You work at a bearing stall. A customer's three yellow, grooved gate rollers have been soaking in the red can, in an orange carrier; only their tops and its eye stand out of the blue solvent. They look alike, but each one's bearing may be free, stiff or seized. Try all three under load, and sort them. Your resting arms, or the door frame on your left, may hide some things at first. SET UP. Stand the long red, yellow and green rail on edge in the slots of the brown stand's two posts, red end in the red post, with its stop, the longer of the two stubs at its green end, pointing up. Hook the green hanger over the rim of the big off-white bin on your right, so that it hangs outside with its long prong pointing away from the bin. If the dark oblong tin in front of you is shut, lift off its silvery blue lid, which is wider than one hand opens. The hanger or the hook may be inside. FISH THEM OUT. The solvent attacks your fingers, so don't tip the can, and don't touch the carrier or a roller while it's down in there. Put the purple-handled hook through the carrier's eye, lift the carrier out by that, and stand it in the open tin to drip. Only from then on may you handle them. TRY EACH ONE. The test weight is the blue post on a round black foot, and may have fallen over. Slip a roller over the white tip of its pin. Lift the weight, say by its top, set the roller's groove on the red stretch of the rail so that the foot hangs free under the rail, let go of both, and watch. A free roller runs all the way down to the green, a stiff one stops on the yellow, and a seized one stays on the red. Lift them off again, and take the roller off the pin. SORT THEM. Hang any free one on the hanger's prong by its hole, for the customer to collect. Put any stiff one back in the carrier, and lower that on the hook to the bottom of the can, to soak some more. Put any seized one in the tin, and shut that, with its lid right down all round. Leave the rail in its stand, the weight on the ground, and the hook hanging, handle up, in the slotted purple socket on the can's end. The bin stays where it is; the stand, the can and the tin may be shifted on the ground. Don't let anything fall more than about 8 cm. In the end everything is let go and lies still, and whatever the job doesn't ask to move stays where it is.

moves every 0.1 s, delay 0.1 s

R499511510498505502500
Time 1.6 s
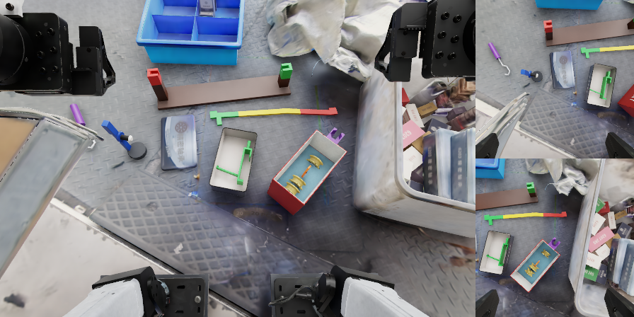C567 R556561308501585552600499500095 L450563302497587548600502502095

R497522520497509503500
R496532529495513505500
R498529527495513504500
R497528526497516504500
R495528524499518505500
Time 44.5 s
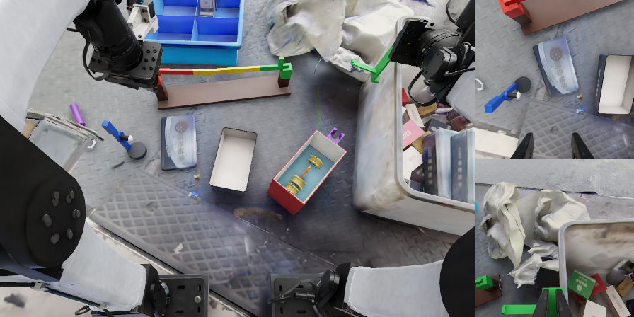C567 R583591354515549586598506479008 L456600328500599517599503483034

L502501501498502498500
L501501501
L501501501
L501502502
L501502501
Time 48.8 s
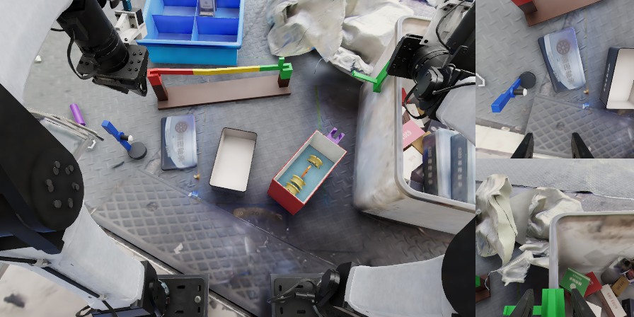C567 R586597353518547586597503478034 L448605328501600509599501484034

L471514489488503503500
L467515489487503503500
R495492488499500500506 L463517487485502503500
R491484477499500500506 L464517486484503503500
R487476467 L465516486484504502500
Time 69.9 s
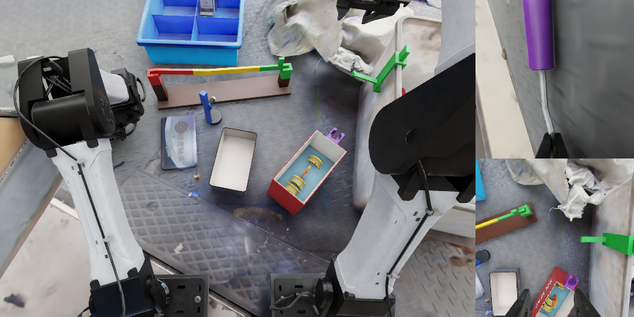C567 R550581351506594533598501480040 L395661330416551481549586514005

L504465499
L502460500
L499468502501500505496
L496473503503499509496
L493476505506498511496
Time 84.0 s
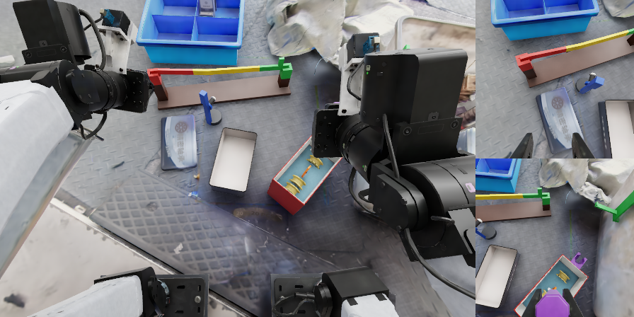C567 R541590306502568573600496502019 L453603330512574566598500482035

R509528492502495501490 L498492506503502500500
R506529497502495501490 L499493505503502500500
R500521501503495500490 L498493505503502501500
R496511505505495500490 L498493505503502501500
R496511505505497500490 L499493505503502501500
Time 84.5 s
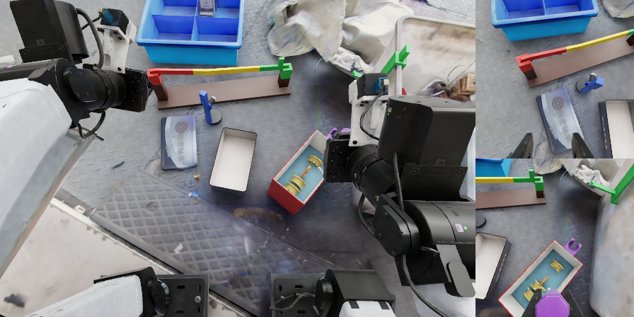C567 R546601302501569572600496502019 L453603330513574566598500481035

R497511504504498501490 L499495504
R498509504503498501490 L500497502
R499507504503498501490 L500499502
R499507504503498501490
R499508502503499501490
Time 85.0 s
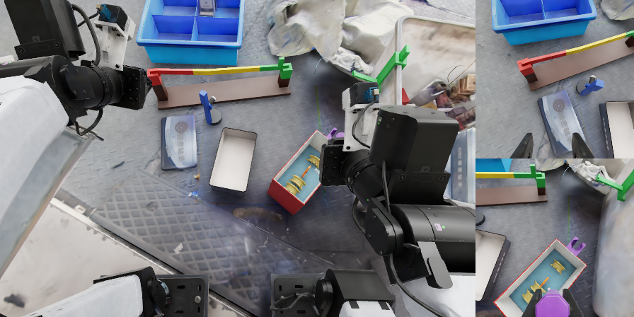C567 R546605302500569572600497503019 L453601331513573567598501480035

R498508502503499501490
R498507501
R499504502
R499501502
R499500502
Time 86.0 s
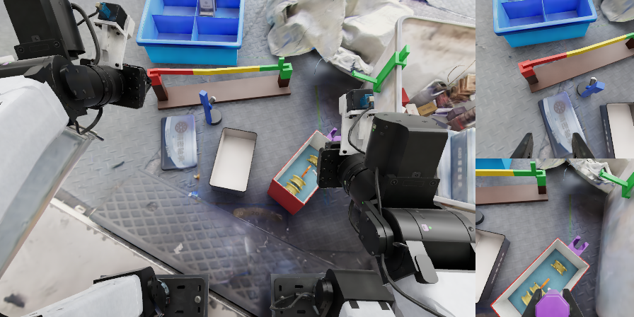C567 R545608302499568573600497504019 L453601332513572568598501480035

hold
hold
hold
hold
R500510502498500500490
R500519505497500500490
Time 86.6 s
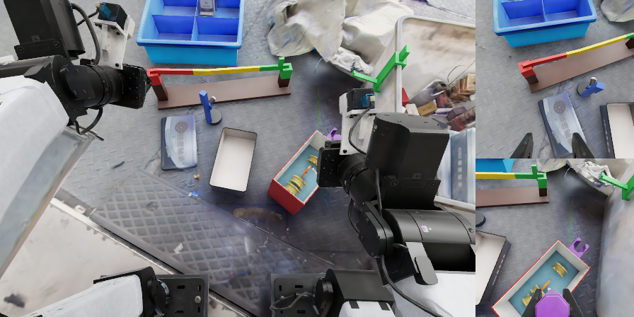C567 R545608303498567574600498504020 L453601332513572568598501480035

R500522507
R500521508
R500513504
R500507500
R500502499
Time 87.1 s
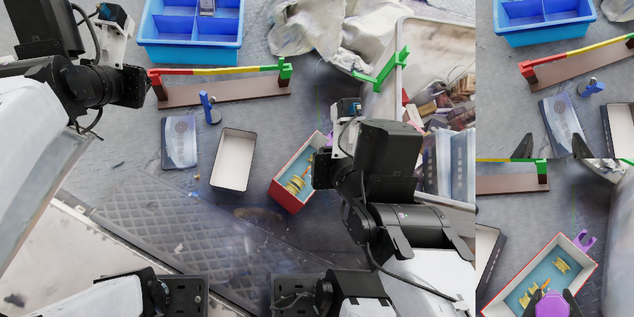C567 R545617303498571570600498504020 L453601332513572568598501480035

hold
R500498502
hold
hold
hold
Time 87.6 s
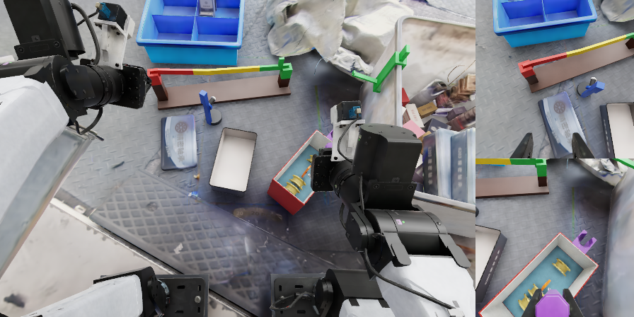C567 R545617303498569572600498504020 L453601332513572568598501480035

R497498502501499501490
R494496503502498503490
R492495504503497503490
R492494505503496504490
R492494505503496504490
R492494505503497504490
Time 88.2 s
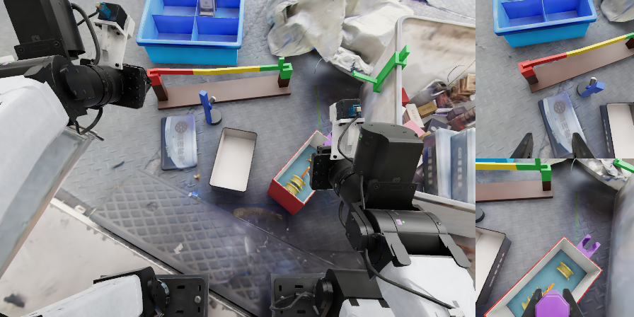C567 R543616304495567574600500507020 L453601332513572568598501480035

R494495504503498502490
R497497502
R498498501
hold
R497499501
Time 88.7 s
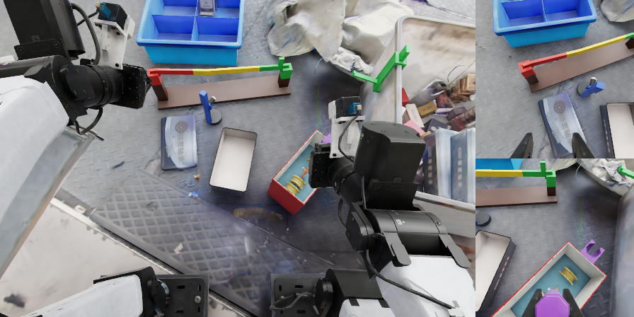C567 R542615305492565575600501509020 L453601332513572568598501480035

R498498501
R498488500502500501490
R498477498503499501490
R498474498502500501490
R498473498500500501490
R498477498
R498474500498500500490
R498476502
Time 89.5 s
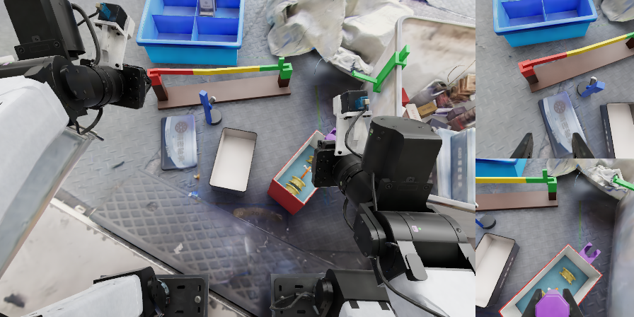C567 R542609304492566575600502509020 L453601332513572568598501480035

R499476506
R500477508506501500490
R500476509507501500490
R500476509507501500490
R500476509507501500490
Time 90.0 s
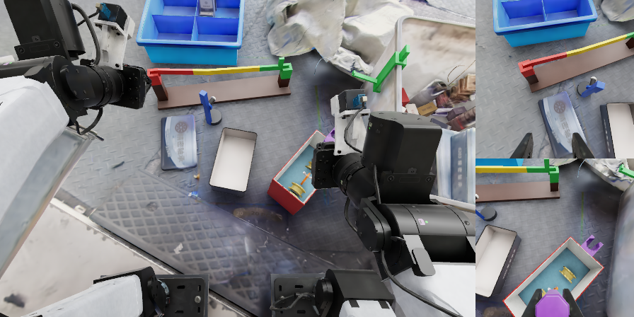C567 R541609302491570571600503510020 L453601332513572568598501480035

R501478509507501500490
R501482508506501500490
R501489506505501500490
R501493504504500500490
R501496503
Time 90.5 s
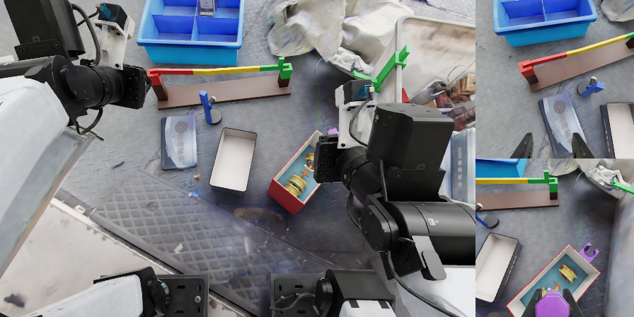C567 R541605304492567574600502509020 L453601332513572568598501480035

R500497503
R500498503
R499500502
hold
R499502500
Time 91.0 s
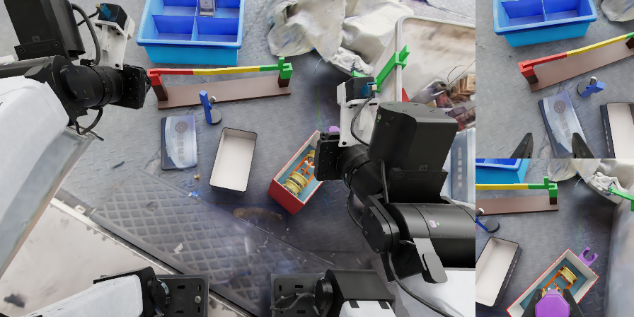C567 R541603305492565576600502509020 L453601332513572568598501480035

R500503499
R499503499
R499503499
R499503499
R500503499
R500503499
R500503499
R500503499
R500503499
R500493496497501500490
R500482492496501500490
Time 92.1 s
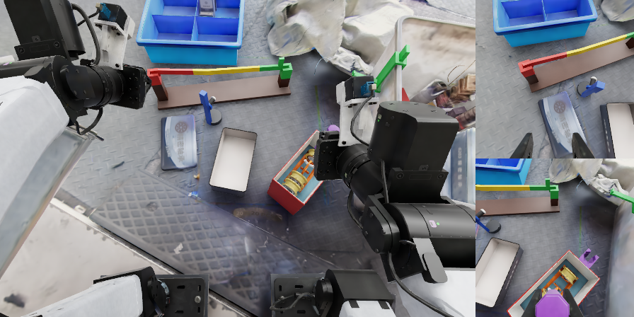C567 R541603305491565576599502510020 L453601332513572568598501480035

R501466492496501500490
R502452495
R501446496
R501449495
R494454497496499500490
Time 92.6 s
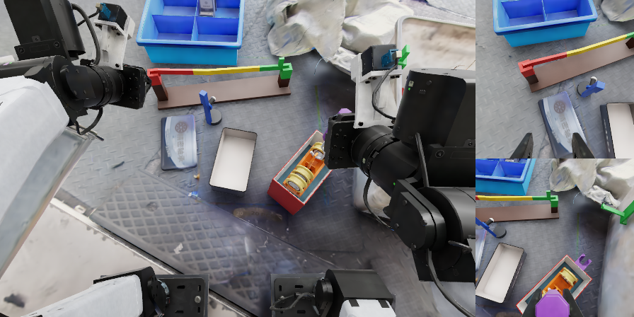C567 R541588305491565576599502510020 L453601332513572568598501480035

R487459500495497500490
R475472504496494500490
R469482508497494500490
R470489508498495500490
R469494510499495500490
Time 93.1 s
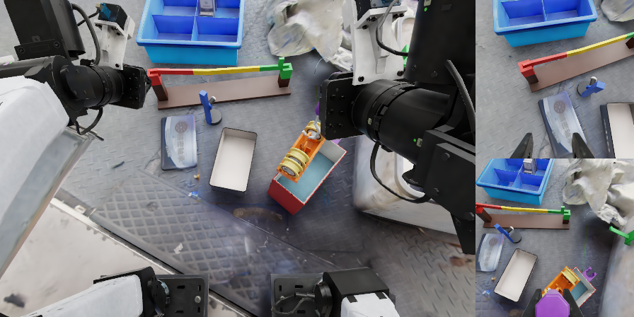C567 R532575309483566573598502520020 L453601332513572568598501480035

R468495511500494500490
R477495510502496500490
R478499511502496500490
R476503512503495500490
R476504512503495500490
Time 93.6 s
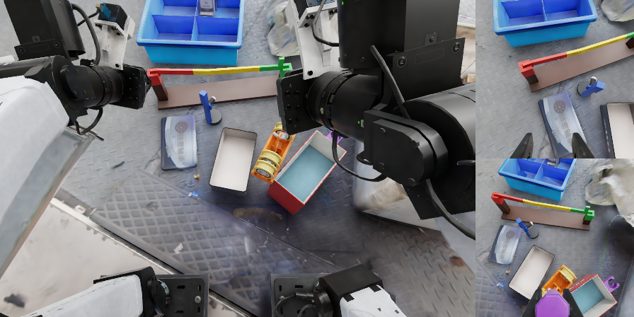C567 R518578312474569568594503533020 L453601332513572568598501480035

R472514510502492500490
R472521507501491500490
R476519505501492500490
R478518504501492500490
R481515505502493500490
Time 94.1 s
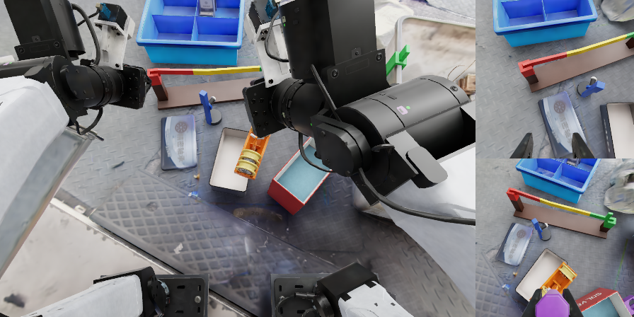C567 R508586314467569564590503544020 L453601332513572568598501480035

R482514505503493500490
R483512504503493500490
R487506503502495501490
R489504503503496501490
R490503503503497501490
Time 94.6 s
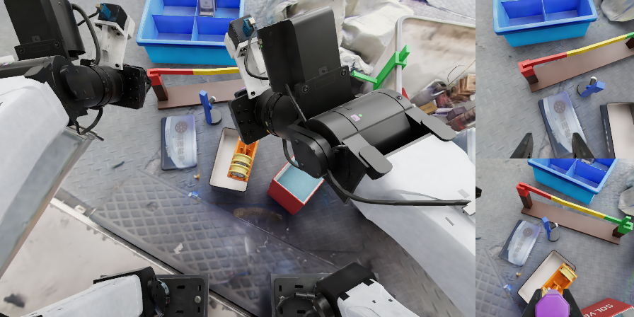C567 R503591315463569562587502550020 L453601332513572568598501480035

R491506502502497501490
R491506501502497501490
R491506501502497501490
R491505501502496501490
R492504501502497501490
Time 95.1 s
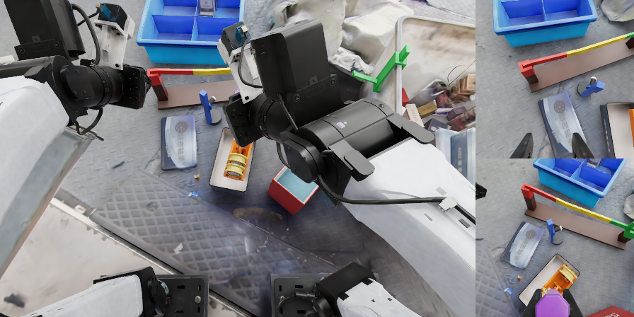C567 R500594315460567562585502553020 L453601332513572568598501480035

R494502501
R495500501
R496499501
R497499500
R498499500
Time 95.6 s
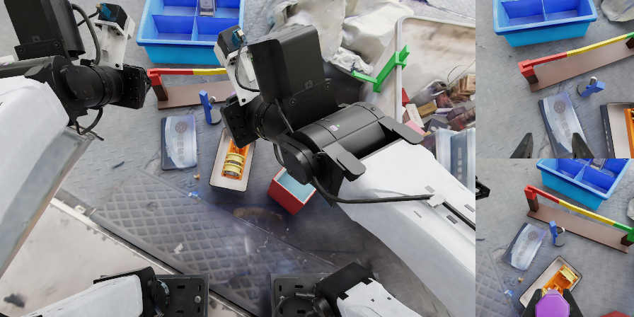C567 R499595315458566562584502554020 L453601332513572568598501480035

R498499500
R498499500
hold
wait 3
R498512503500499499490
R496524505
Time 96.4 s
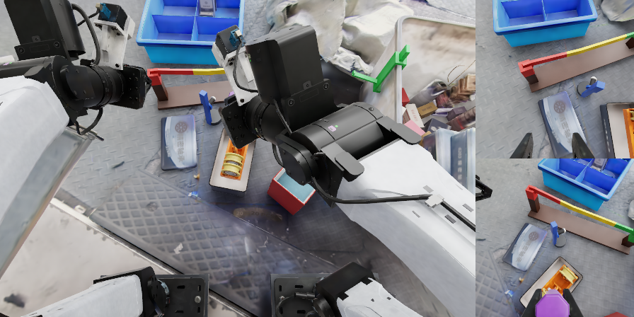C567 R498595315458566562584502555020 L453601332513572568598501480035

R497535504499499499490
R499536501
R499525501
R499516502
R499511502503499502490
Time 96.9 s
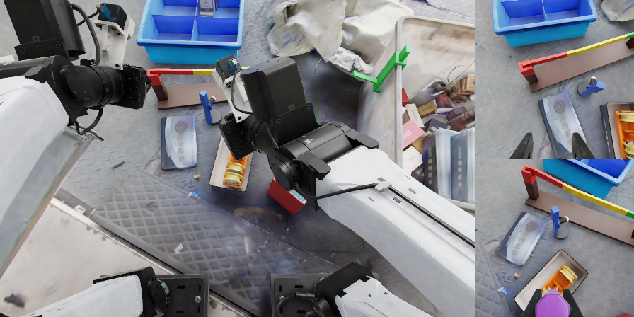C567 R498609315459569560583502555020 L453601332513572568598501480035

R500510502503499502490
R500506501
R500507500
R501509499
R502511499
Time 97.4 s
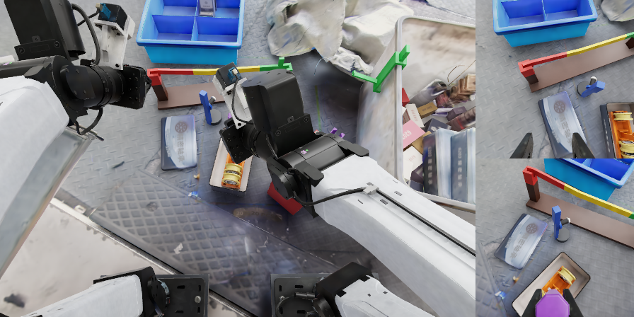C567 R497611316457566562582501557020 L453601332513572568598501480035

R503514497
R504517496
R505517495497501498490
R505517494496501498490
R506517493495501497490
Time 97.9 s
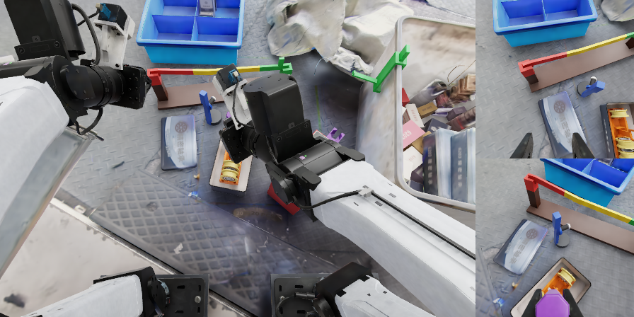C567 R496611317455562564582501557020 L453601332513572568598501480035

R507517494495501497490
R507517494494501497490
R507517493494501497490
R505516492494501497490
R505515492494501497490
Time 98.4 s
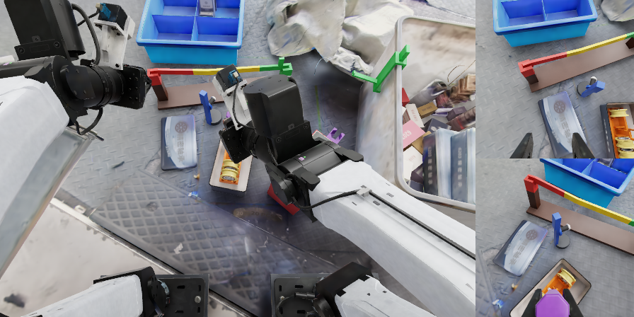C567 R496611317455562564582501557020 L453601332513572568598501480035

R505513493495501497490
R505511494496501498490
R504508495496501498490
R503505497497501498490
R502504498
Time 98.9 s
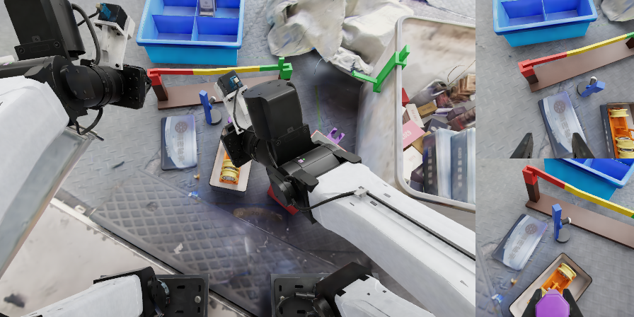C567 R497614316456564563583501556020 L453601332513572568598501480035

R501503498
R500502498
hold
hold
R499498501
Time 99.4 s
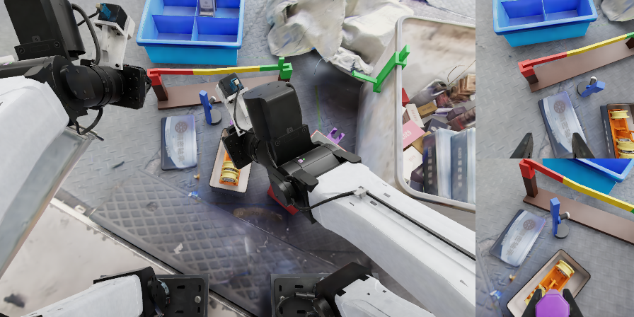C567 R498615315458566562583500556020 L453601332513572568598501480035

R498497501
R498497501
R498497501
R498497502
R498497501
R498497501
R499497501
R499497502
R494497504501497501490
R489497507501494501490
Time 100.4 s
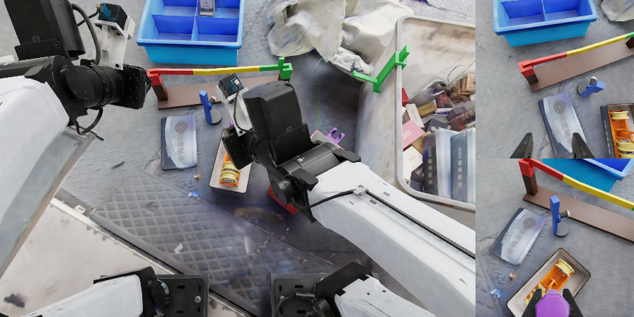C567 R498615315458567561583501556020 L453601332513572568598501480035

R490498507501494501490
R494498505502496500490
R498497503503497500490
R499497502503498500490
R499497502503498500490
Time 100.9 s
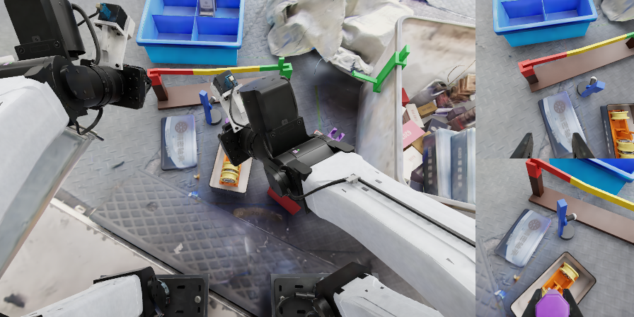C567 R496616316455568558581503559020 L453601332513572568598501480035

R499497503503499500490
R500497503
R501498503
R502499502
R502500501
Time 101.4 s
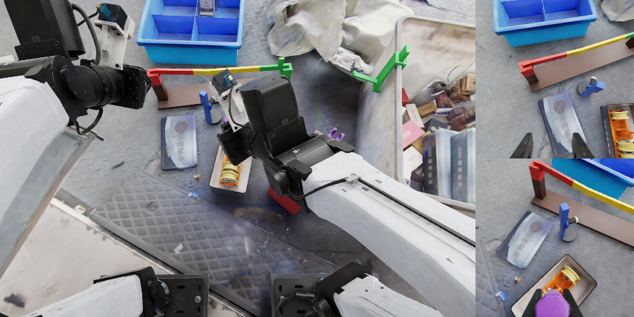C567 R495615316453566559580502560020 L453601332513572568598501480035

R509505500499503496490
R515511498497506493490
R518513497497507491490
R519514496496507491490
R514511496496505493490
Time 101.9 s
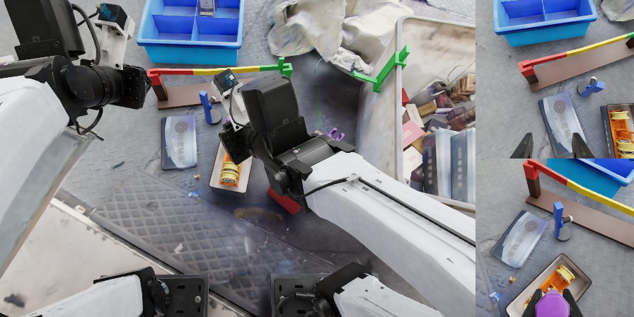C567 R497615317457567560581499558020 L453601332513572568598501480035

R509508496497503496490
R506507496498502497490
R505506497498502497490
R505506497498502497490
R505506497498502497490
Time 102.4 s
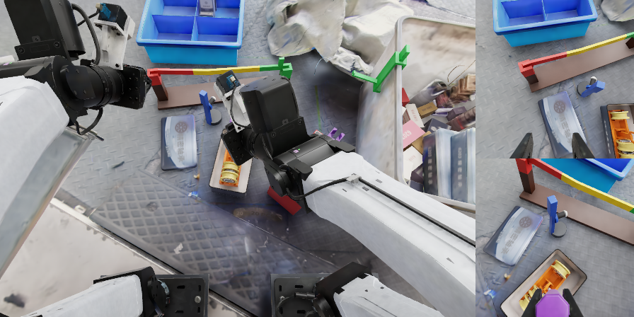C567 R499616317460569561582498556020 L453601332513572568598501480035

R505495495
R506484493499501498490
R504475496
R501466501500500500490
R499475502
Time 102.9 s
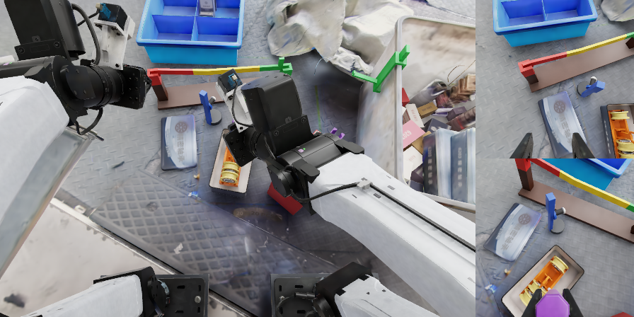C567 R499611316461569561583497556020 L453601332513572568598501480036

R501489499
R504499495497501498490
R503500496
R502497498
R501495500
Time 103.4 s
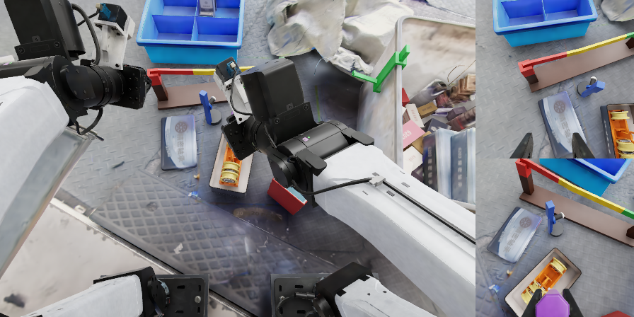C567 R500610316463571559583497556020 L453601332513572568598501480036

R500494501
R500495501
R500497501
hold
hold
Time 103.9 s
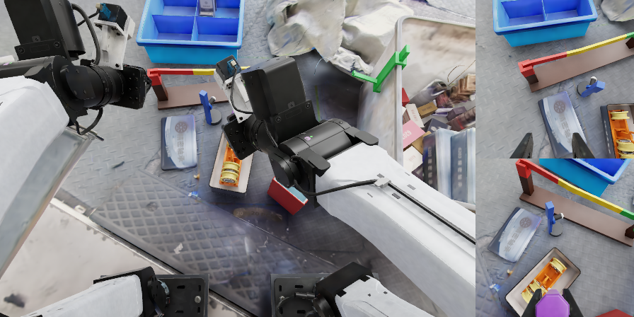C567 R500608316463571560583497556020 L453601332513572568598501480036

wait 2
R502500515500505501490
R506500530501510501490
R509501543501515501490
R509503538501514500490
R517503534501516501490
R526501532502518502490
